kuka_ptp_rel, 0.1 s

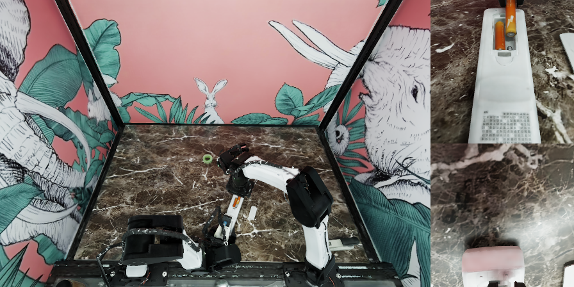R joints 42 118 87 -61 8 66, 294 -67 47, 6 -11 -99, -41 -91 8, 9. L joints -83 107 29 29 -50 -42, 162 -7 15, 80 -34 -50, -38 -93 2, 48. Camera -128 47 889, 64 0 -77, 1 -100 1

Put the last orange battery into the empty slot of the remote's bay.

R: PTP_REL {A1 0.06, A2 0.17, A3 -0.56, A4 0.68, A5 0.00, A6 0.06}
R: GRIP(4.2)
L: GRIP(33.6)
